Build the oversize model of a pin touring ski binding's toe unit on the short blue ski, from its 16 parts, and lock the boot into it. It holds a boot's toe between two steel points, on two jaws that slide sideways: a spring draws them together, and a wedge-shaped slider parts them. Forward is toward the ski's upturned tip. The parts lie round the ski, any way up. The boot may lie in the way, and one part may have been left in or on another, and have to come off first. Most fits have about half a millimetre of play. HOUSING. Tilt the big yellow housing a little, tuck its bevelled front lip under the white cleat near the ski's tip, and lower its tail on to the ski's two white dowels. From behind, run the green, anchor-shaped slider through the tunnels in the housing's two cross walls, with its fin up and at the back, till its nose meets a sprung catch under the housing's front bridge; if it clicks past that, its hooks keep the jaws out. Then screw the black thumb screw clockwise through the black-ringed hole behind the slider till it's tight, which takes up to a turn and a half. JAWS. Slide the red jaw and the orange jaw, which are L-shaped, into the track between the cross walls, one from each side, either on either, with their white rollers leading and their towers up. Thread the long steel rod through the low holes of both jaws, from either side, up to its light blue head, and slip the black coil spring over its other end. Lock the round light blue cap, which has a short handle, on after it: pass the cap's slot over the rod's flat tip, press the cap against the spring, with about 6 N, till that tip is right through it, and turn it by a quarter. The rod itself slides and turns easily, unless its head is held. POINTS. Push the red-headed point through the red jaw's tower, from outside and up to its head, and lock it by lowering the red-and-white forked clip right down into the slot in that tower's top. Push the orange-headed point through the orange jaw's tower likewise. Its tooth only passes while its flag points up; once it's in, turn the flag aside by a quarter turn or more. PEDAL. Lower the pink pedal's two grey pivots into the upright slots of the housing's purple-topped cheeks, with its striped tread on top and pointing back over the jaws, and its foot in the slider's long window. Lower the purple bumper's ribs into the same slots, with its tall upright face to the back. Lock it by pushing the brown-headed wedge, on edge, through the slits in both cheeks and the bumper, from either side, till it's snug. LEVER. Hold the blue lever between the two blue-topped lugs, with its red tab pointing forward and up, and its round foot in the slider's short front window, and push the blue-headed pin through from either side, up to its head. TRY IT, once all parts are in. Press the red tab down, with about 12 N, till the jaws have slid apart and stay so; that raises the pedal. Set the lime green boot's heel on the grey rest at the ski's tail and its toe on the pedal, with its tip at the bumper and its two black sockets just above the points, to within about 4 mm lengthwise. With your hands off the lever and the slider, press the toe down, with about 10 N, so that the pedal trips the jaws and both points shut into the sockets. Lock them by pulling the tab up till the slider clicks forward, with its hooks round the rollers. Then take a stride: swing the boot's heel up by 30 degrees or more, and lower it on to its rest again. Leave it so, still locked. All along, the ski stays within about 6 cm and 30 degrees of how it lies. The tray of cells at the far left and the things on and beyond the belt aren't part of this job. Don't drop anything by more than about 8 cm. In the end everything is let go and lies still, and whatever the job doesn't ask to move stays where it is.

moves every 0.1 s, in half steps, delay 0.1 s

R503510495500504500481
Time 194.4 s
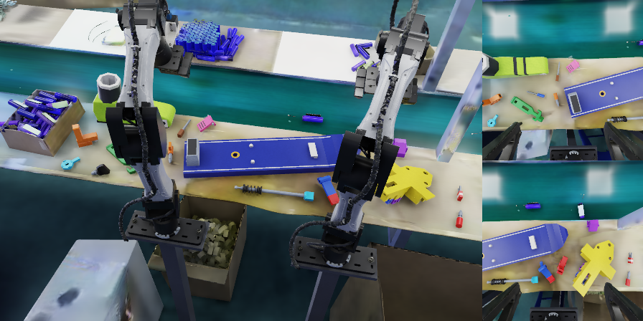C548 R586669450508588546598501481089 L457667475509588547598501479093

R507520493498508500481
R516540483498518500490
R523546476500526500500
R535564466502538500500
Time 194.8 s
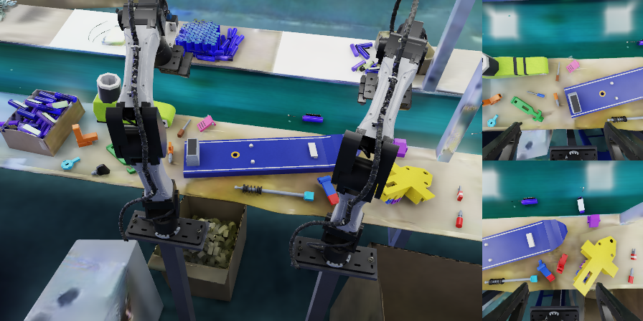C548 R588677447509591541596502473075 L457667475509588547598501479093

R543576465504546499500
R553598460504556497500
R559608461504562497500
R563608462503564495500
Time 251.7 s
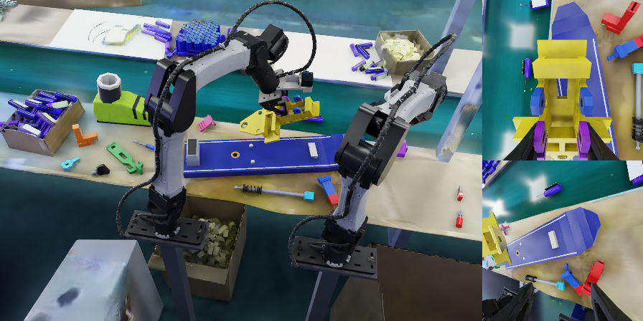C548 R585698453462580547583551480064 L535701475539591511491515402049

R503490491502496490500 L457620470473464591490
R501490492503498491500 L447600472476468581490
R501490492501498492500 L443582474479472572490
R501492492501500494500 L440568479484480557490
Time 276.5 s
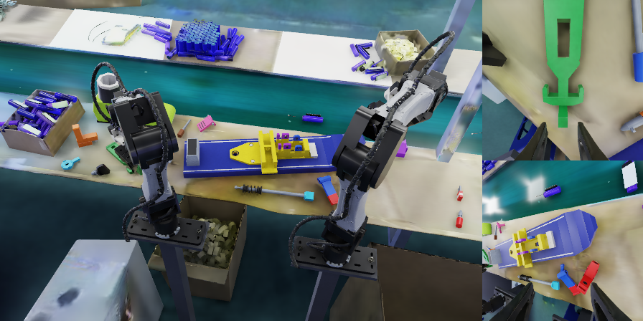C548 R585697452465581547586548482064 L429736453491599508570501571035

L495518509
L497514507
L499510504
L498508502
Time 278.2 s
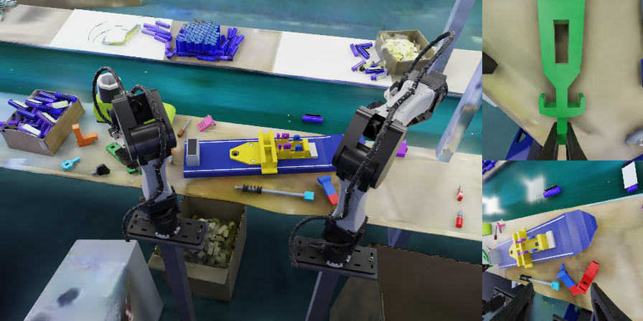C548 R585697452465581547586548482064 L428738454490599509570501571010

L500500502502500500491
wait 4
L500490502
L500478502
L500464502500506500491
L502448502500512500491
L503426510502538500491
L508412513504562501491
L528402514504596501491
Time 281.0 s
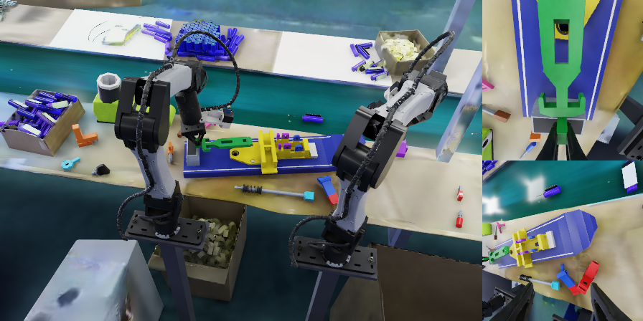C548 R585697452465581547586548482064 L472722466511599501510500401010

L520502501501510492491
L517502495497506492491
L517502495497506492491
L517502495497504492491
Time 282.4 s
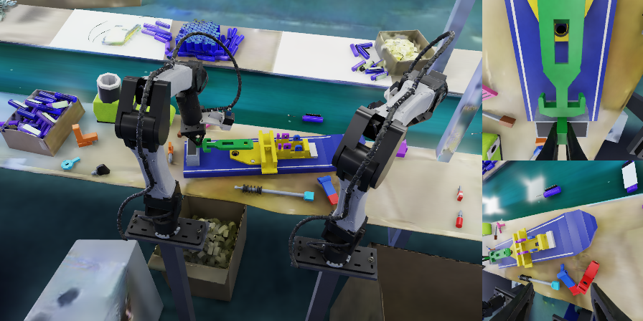C548 R585697452465581547586548482064 L473722466511599501505501400010

L532482499498502488491
L531484501498500488491
L529484502498500490491
L527486502498498490491
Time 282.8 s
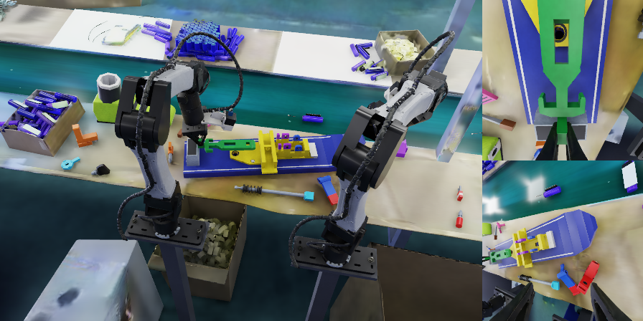C548 R585697452465581547586548482064 L474722465512599501503501400010

L523484503498498490491
L521484503498498490491
L520486501498498490491
L521486503498498490491
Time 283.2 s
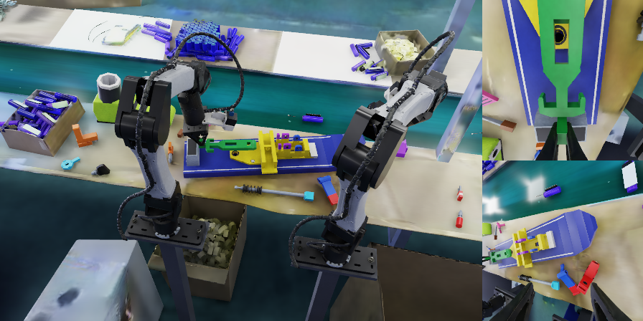C548 R585697452465581547586548482064 L475722465514599501503501400010

L518486501497498492491
L514490500497498494491
L505496495
L501500492
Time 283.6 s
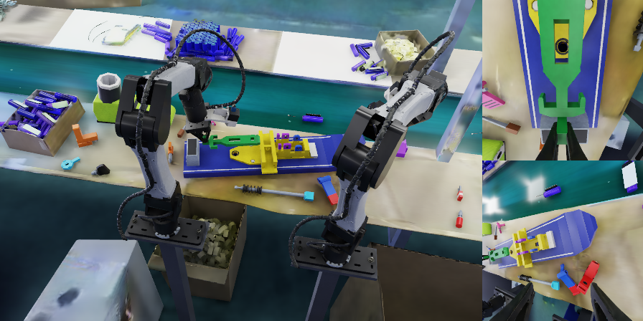C548 R585697452465581547586548482064 L478720466517599502504501400010

L499502492
L497502496
hold
hold
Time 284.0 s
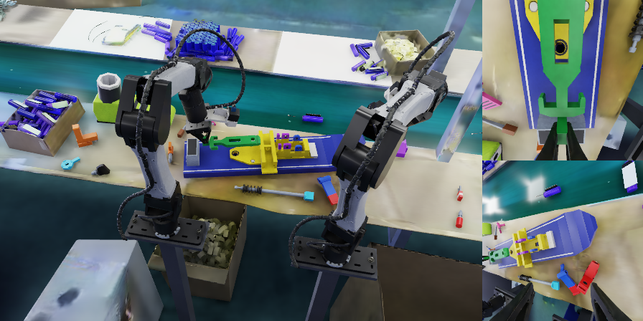C548 R585697452465581547586548482064 L477720466517599500504500400010

hold
L490504502501500506491
L480508503500500510491
L480516503500500510491
L482524503500500510491
L488530502501500508491
L488534502501500506491
L489536506503500506491
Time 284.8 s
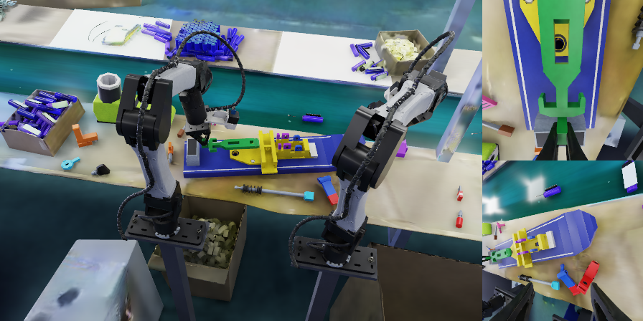C548 R585697452465581547586548482064 L477723465515599499504498400010

L491534507505500505491
L491526509505502505491
L493522509505500505491
L496522511505500505491
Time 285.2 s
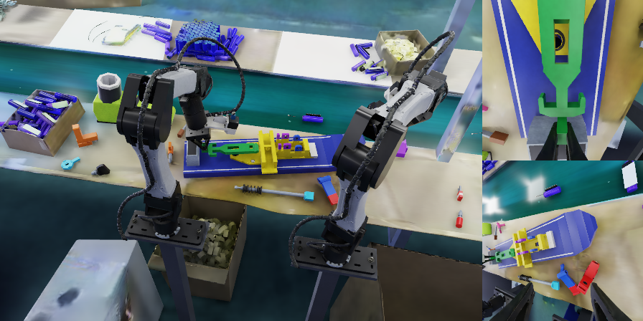C548 R585697452465581547586548482064 L477727465515599499504498400010

L495522507505500505491
L495524505
L497524505
L497522507
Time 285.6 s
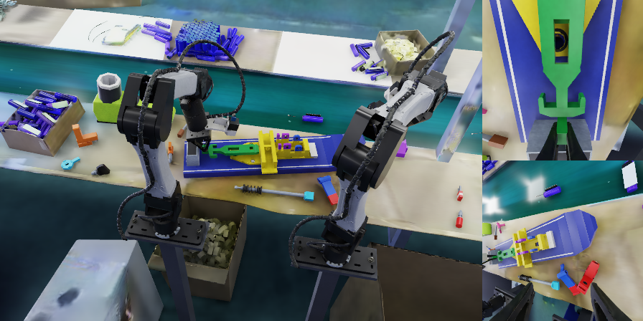C548 R585697452465581547586548482064 L477729465515599499504499400010

L495518507
L493514507
L493510505
L492510503
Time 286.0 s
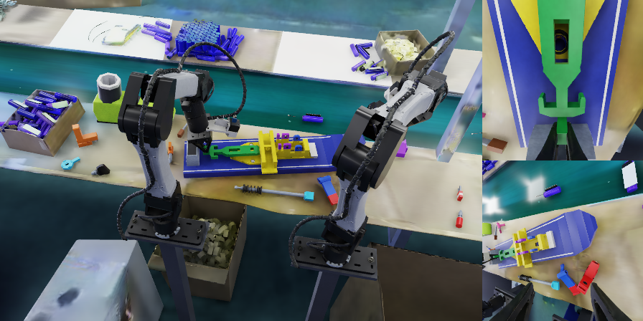C548 R585697452465581547586548482064 L477730466515599500505499400010

L492510501
L492510501
L492508501
L494504503
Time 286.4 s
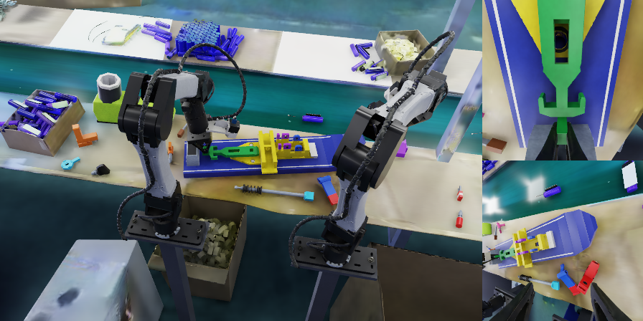C548 R585697452465581547586548482064 L477731466513599500505500400010

L496502503
hold
hold
hold
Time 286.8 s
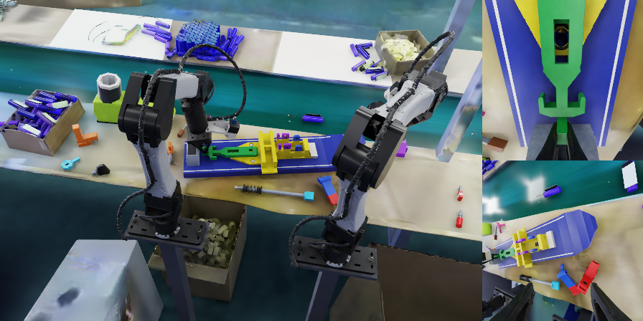C548 R585697452465581547586548482064 L476731466513599501505500400010

L512502500
L522502501
L533502501
L531500501
L525498502
L521500505
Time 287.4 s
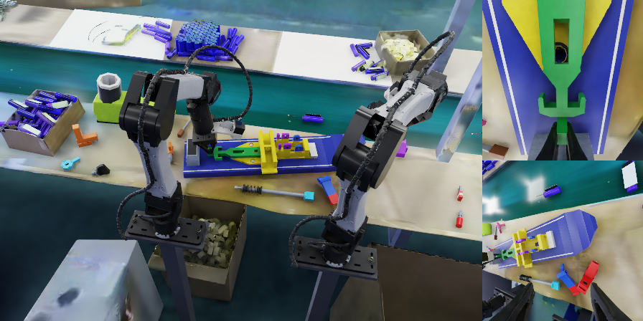C548 R585697452465581547586548482064 L482731466513599501504500400010

L519500505
L521500505498498498491
L521500505
L519500505
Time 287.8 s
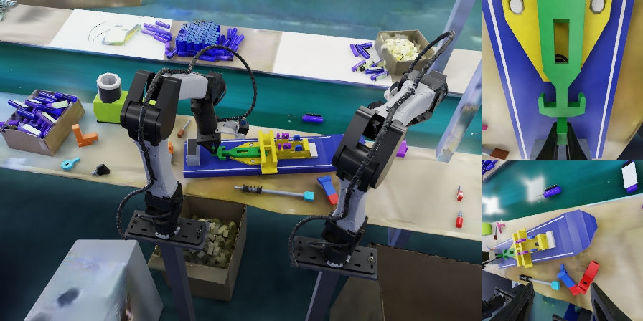C548 R585697452465581547586548482064 L484731466513599501505500400010

L517500504
L512500502
L510500502
L509500503
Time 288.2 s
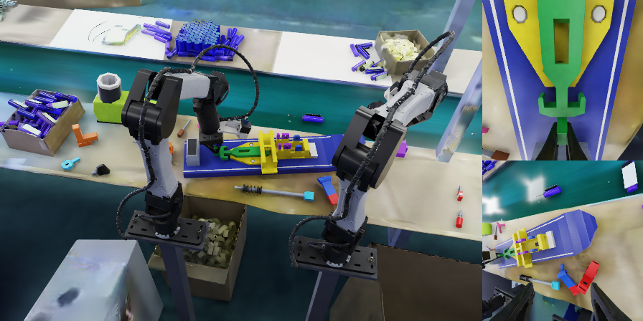C548 R585697452465581547586548482064 L485731466513599501505500400010

L509500503
L507500503
L504500499
hold
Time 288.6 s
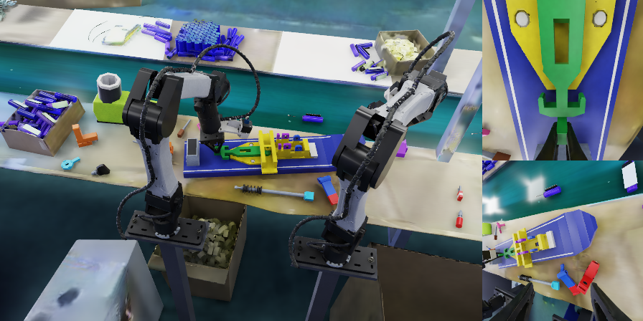C548 R585697452465581547586548482064 L485731467513599500505500400010

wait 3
L502500500500502500491
hold
hold
L504500499
L506500499
L506500499
L506500499
L506500499
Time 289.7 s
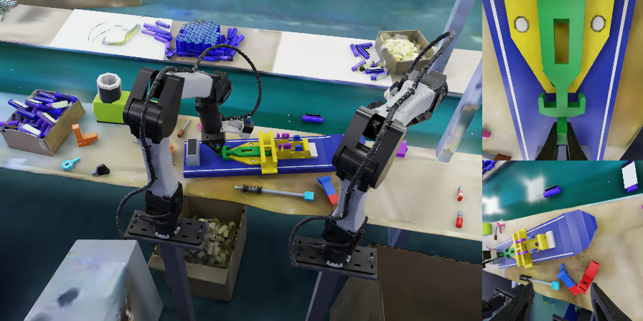C548 R585697452465581547586548482064 L486731466513599500504500400010

L508500501
L512500502
L514500502
L518500501
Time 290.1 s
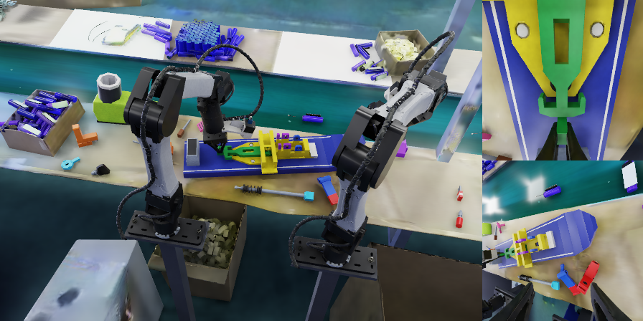C548 R585697452465581547586548482064 L488731467513599500504500400010

L514500500
L514500498
L514500498
L518500499
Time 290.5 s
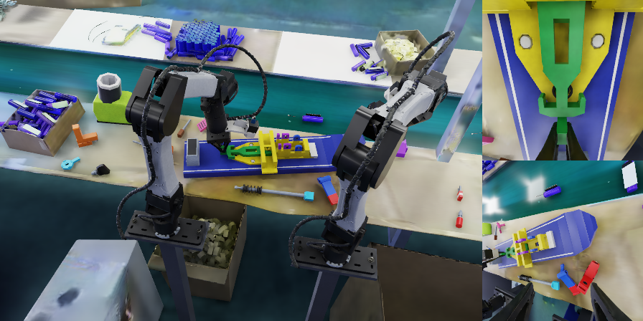C548 R585697452465581547586548482064 L491731467513599501505500400010

L514500500
L514500500
L514500500
L518498499
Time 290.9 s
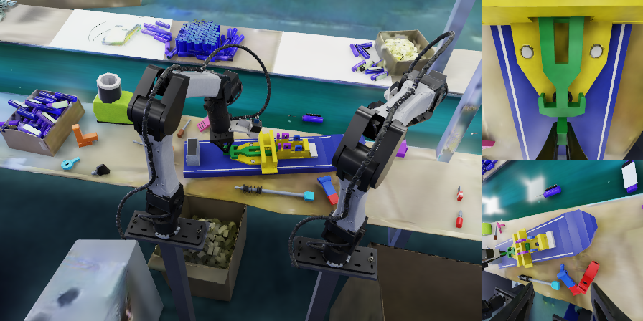C548 R585697452465581547586548482064 L493731467513599500504500400010

L514500500
L514500500
L514500500
L518500499
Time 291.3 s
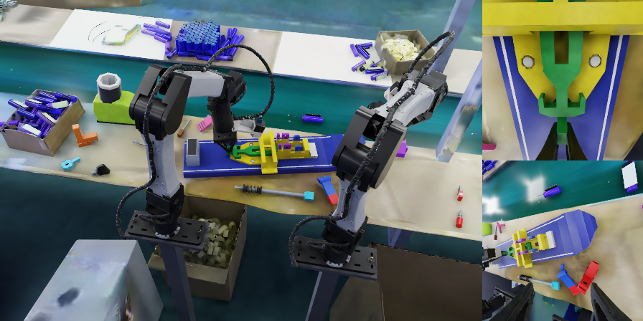C548 R585697452465581547586548482064 L495731467513599500505500400010

L520498501
L518498499
L516500500
L516500500
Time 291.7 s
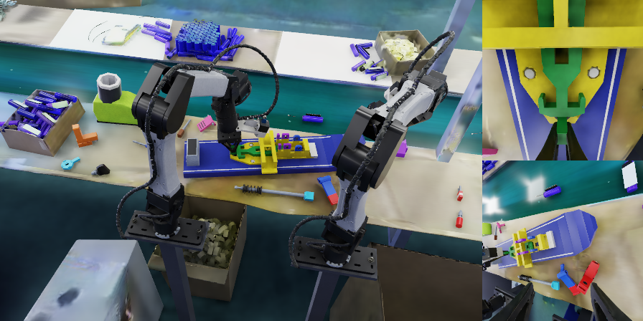C548 R585697452465581547586548482064 L498731467513599500505500400010

L518498501
L520498501
L516498502
L516498500
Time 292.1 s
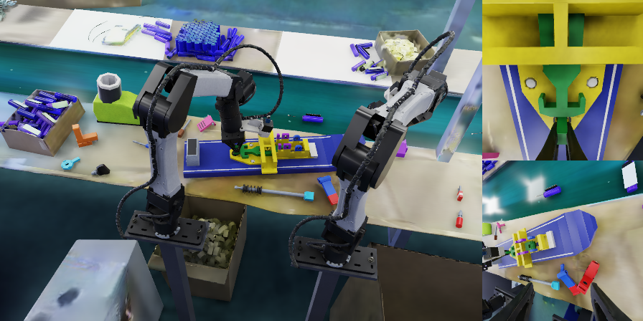C548 R585697452465581547586548482064 L501731467513599500504500400010

L516498502
L518498501
L520498501
L516498500
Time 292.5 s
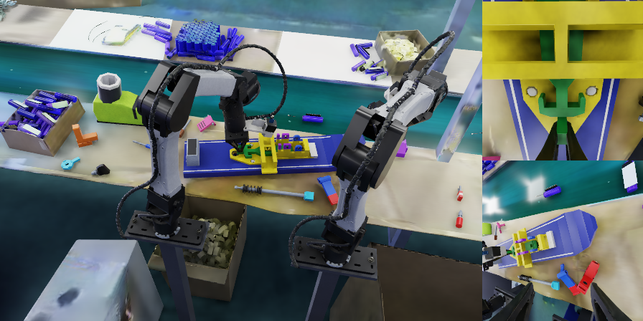C548 R585697452465581547586548482064 L504731467513599500504500400010

L516498502
L516498502
L520498501
L520498501
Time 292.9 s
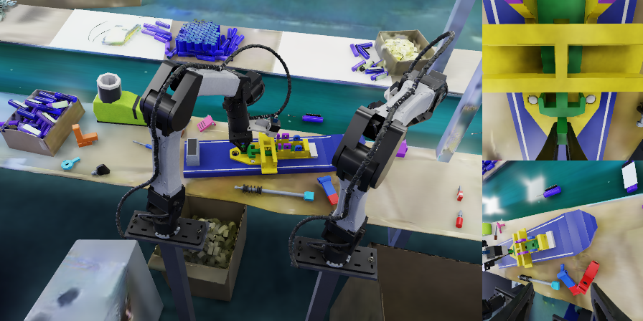C548 R585697452465581547586548482064 L506731468513599500504500400010

L516498502
L516498502
L516498502
L520498501
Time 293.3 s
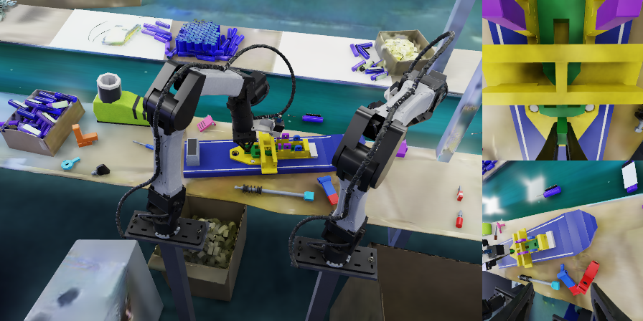C548 R585697452465581547586548482064 L509731468513599500504500400010

L520498501
L516498502
L510498500
L504498501
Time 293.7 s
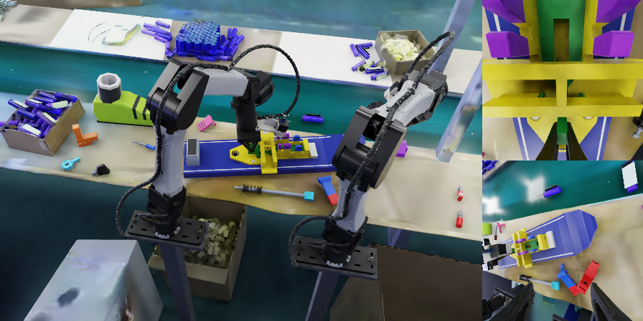C548 R585697452465581547586548482064 L511731468513599500504500400010

hold
hold
L500500498500500500514
L497502496500500500509
L497502496500500500507
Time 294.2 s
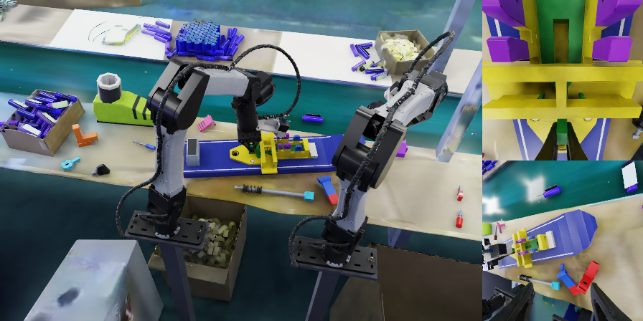C548 R585697452465581547586548482064 L512731467513599500504499400020

L494500501
L494500501
L492502501
L492502503
L492500501
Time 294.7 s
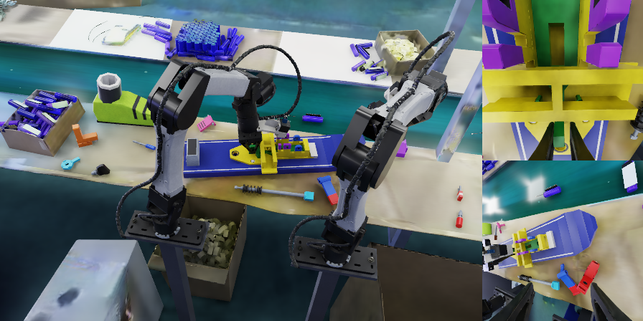C548 R585697452465581547586548482064 L512732467513599499504499400019

L496498503
L496498503
L496498503
L498498502
L498496502
L498496502
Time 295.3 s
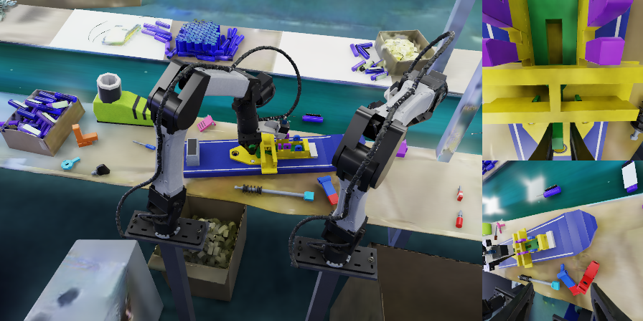C548 R585697452465581547586548482064 L511732467513599499504499400019

L498496502
L500496502
L500496502
L500496502
L500496500
L502496500
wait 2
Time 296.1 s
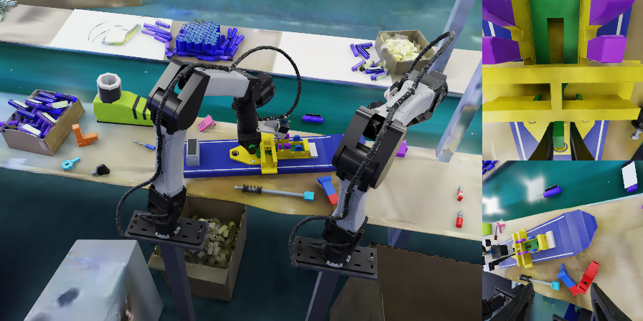C548 R585697452465581547586548482064 L511732467513599500504500400019

hold
hold
L498486500500500500517
L496474501500500500517
L494460501500498500509
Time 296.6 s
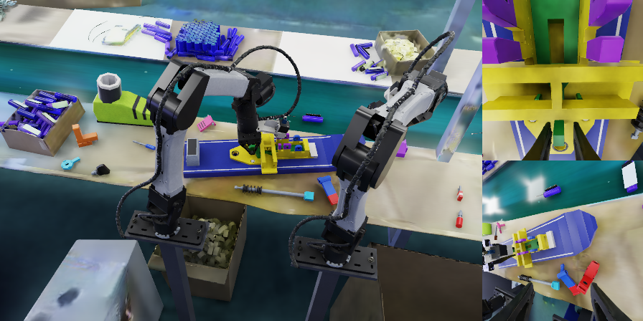C548 R585697452465581547586548482064 L511731467513599500504499400035

L492450501500494502500
L484446502503482504500
L476450500503468508500
L451452495504446514500
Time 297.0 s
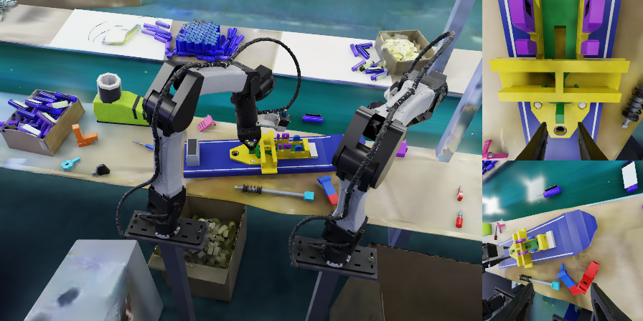C548 R585697452465581547586548482064 L509723467512599504512502401035

L432454494507430517500
L398462491511406521500
L369474488514386524500
L343492481516370526500
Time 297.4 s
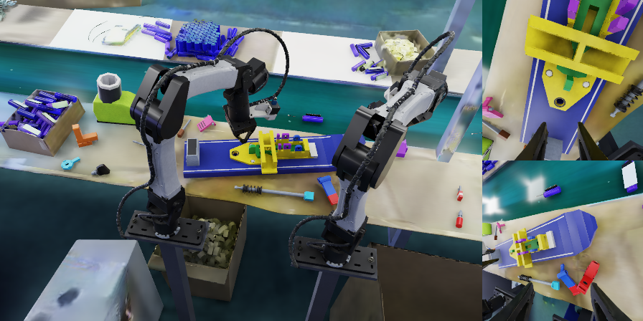C548 R585697452465581547586548482064 L498717466504599512547509412035

L336500483522360527500
L336502483528358526500
L336500485532358527500
L338498486538360527500
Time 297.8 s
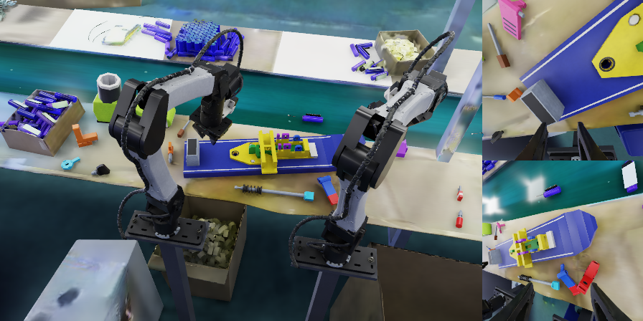C548 R585697452465581547586548482064 L474716462482597519590524463035

L336498485543362528500
L336496483547364531500
L333494481551366533500
L332494483558370536500
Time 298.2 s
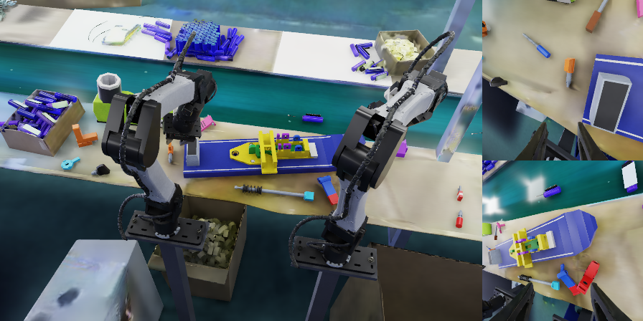C548 R585697452465581547586548482064 L446717459455588515583535544035

L332494483563372539500
L340504488565380543500
L347514493568386546500
L376534497562402545500
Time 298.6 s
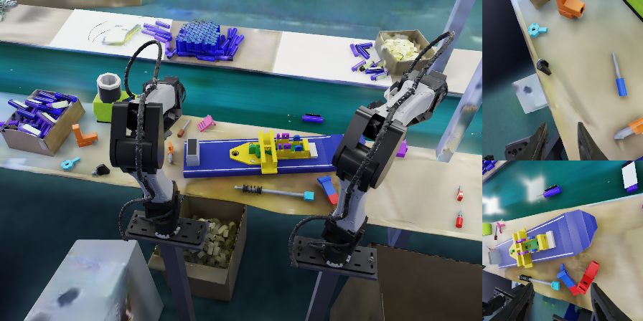C548 R585697452465581547586548482064 L424719455437577505539527588035

L401550503555416544500
L428546507546436539500
L441538509542450534500
L451520509531466528500
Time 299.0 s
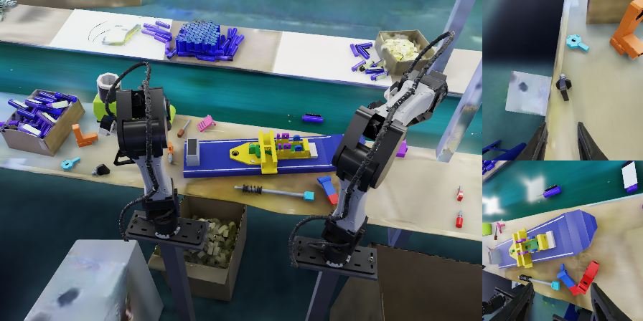C548 R585697452465581547586548482064 L412729453425566494499508600035

L461510508519480521500
L472502504508490515500
L482500499502496512500
L487500496495498509500
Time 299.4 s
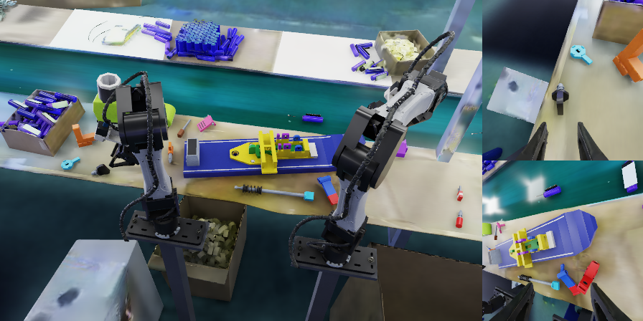C548 R585697452465581547586548482064 L409730455423563495493499600035

L489500494493498509500
L491498491493498507500
L491498491491498507500
L493500491493498507500
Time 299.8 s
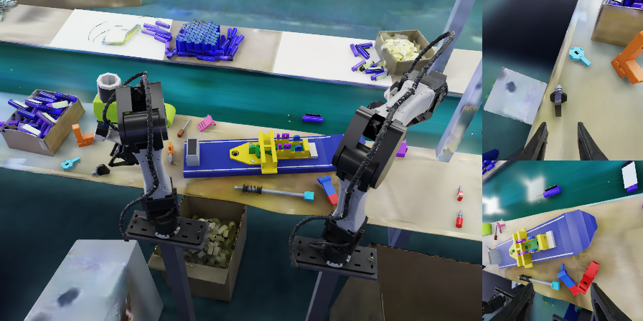C548 R585697452465581547586548482064 L409729455422562495492499600035

L495502493493498505500
L497500494
hold
hold
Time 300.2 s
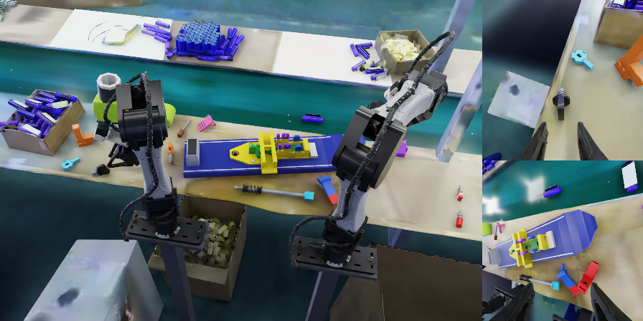C548 R585697452465581547586548482064 L408730454420560493492501600035

hold
hold
L496506499
L492510499
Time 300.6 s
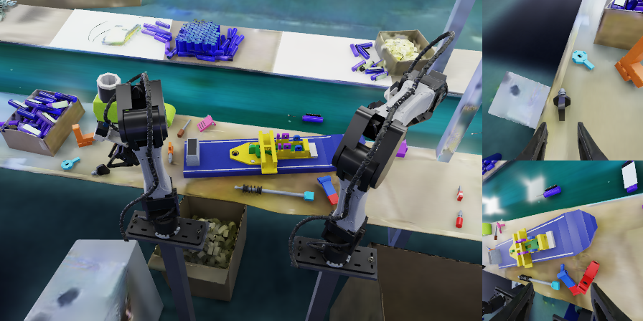C548 R585697452465581547586548482064 L407730454420560492491501600035

L490514500500502500500
L490518502
L488518504
L485516506
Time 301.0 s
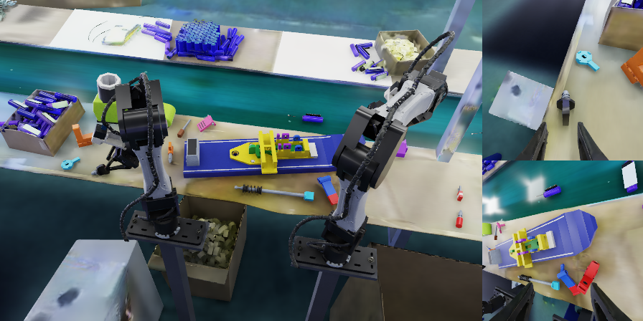C548 R585697452465581547586548482064 L406732452420560491490502599035

L485516508502506502500
L485516510502506500500
L486514512502506500500
L486512512502506500500
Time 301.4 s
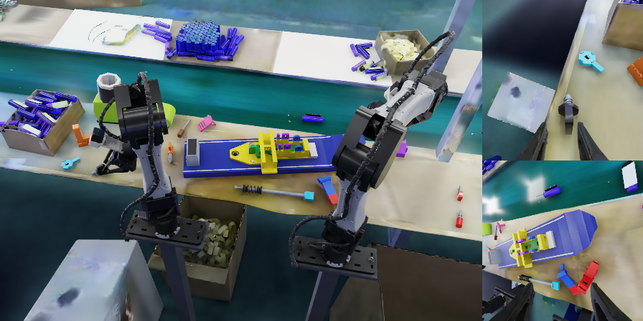C548 R585697452465581547586548482064 L403734451420559490490503599035

L488512514504506499500
L488514512502506498500
L488514512502506498500
L488516512504506497500
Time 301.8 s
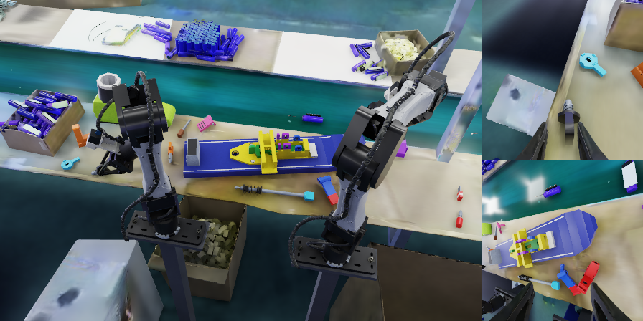C548 R585697452465581547586548482064 L401735451419558490490503599035

L492514511504506497500
L494512513504506497500
L498510516503506495500
L500508514503506495500
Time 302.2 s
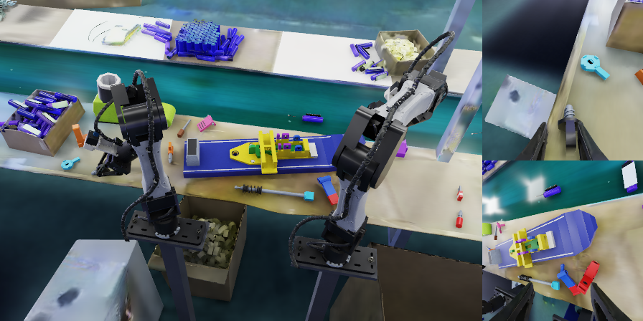C548 R585697452465581547586548482064 L399736451419558490490503599035

L502508512503506495500
L504508514503506495500
L504508512503506495500
L503506510503504495500
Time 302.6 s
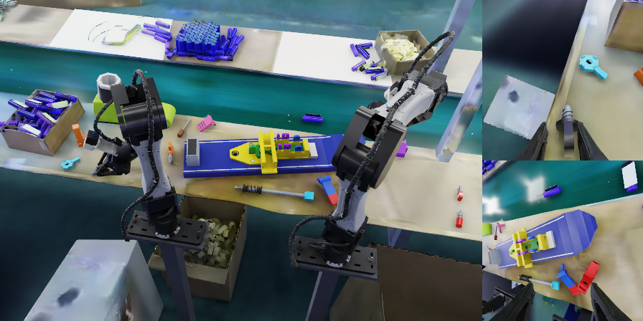C548 R585697452465581547586548482064 L399736452419558491491502600035

L503506508
L503504506
L502502502
hold
